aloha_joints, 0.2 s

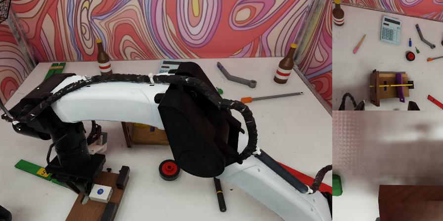R joints 73 144 132 -79 -12 84, 110 164 35, -20 3 -98, -20 -98 1, 11. L joints -24 88 130 -83 3 -26, 299 166 422, 66 -35 -67, -12 -92 36, 41. Camera -127 -34 495, 74 2 -68, 0 -100 -3
[-0.418, 1.528, 2.261, -1.456, 0.047, -0.457, 0.42, 1.269, 2.514, 2.308, -1.385, -0.214, 1.461, 0.11]

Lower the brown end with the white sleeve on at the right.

[-0.418, 1.528, 2.261, -1.456, 0.047, -0.457, 0.43, 1.215, 2.359, 2.296, -1.473, -0.228, 1.415, 0.00]
